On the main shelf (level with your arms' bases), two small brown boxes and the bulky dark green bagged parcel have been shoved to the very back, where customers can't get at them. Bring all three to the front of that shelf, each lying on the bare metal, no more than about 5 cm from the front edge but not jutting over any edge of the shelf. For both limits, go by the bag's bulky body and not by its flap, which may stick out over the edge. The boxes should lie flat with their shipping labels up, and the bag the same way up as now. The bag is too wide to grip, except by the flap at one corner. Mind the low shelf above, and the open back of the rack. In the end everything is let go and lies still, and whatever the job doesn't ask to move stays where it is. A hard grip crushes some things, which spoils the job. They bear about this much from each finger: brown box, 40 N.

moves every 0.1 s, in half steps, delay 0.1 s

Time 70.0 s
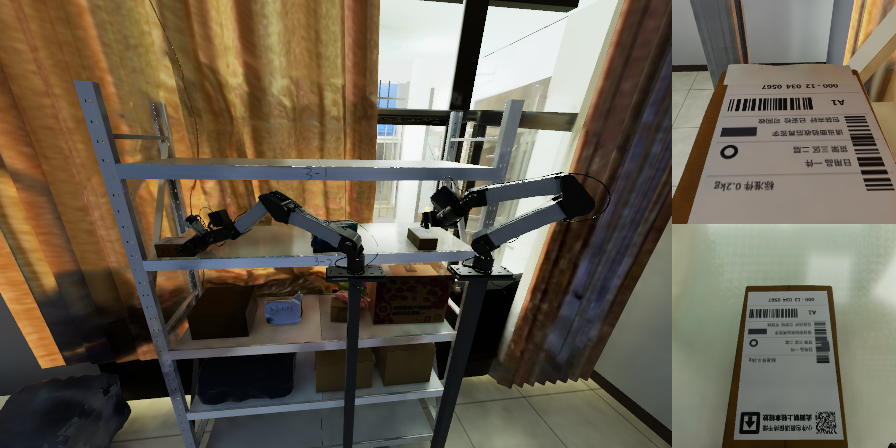C519 R603580492492558581600502509091 L341601480405530492492500600091

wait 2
L500484502500500508500
L500468502497500517500
L500448502495500527500
L506448501492500530500
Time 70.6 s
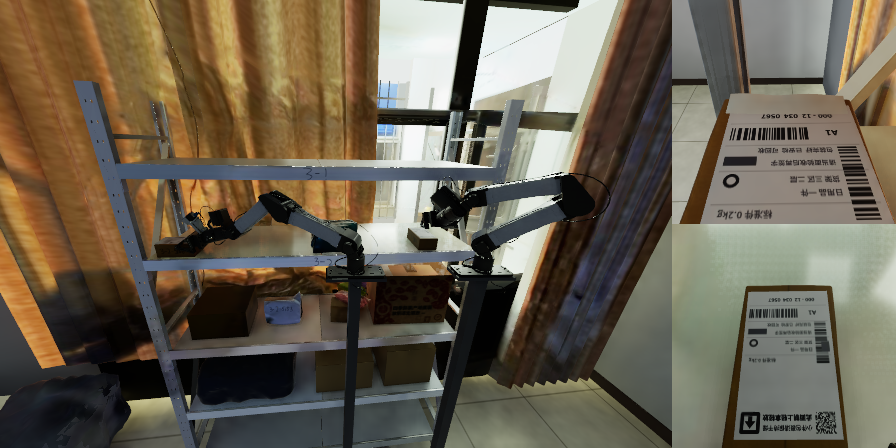C519 R603580492492558581600502509091 L339596480403521493492498600091

L510446500490500533500
L510442500490498533500
L508448480491500524500
L505458462489502517500
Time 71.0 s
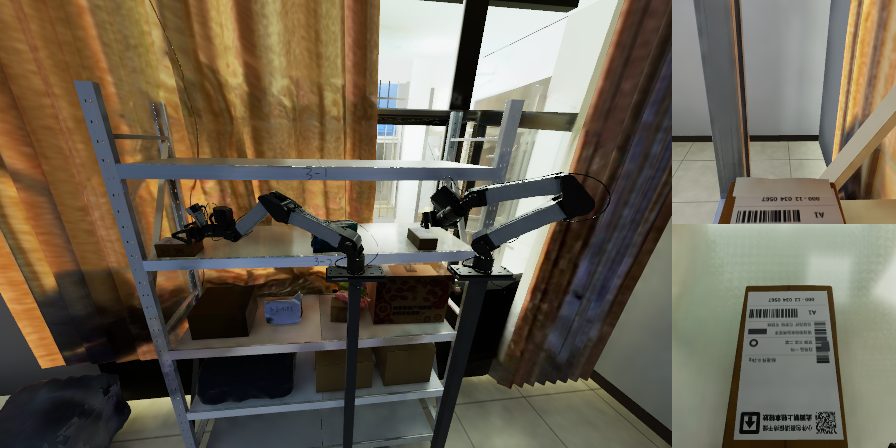C519 R603580492492558581600502509091 L339583481400497494494498600091

L505474436491504506500
L504466418494508501500
L506450419498512500500
L514422428500514502500
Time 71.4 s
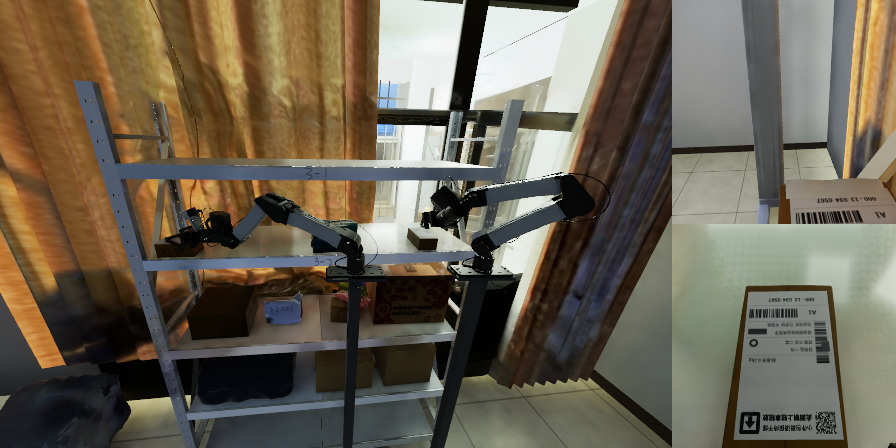C519 R603580492492558581600502509091 L339585467400497494494502600092

L524414436502516502500
L526412450502516502500
L523424473503514504500
L523436481504514501500
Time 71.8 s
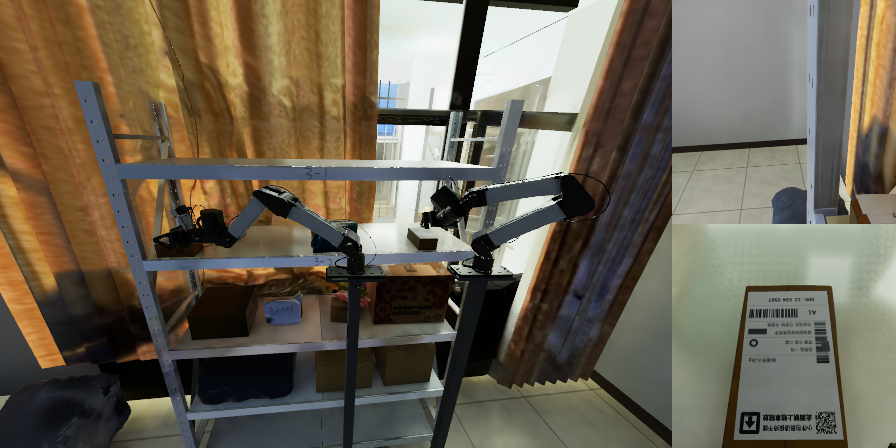C519 R603580492492558581600502509091 L340578455400498497497503600092

L523452485504512499500
L523454483504512499500
L522450479504508501500
L521448483505508503500
